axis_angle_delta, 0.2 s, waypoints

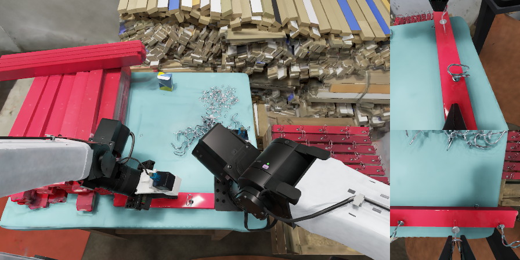R 174 -78 76, 17 0 -98, -1 -100 0, 12. L 180 61 29, -14 -79 -60, -98 19 -3, 0. Camera 56 5 569, 48 1 -88, 1 -100 0

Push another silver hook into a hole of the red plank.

right position: -0.1 0.0 -0.5; rotation: -0.52 0.81 -0.28 0.8; gripper: 0.0
left position: -0.1 0.2 -0.3; rotation: 0.94 0.31 0.15 1.2
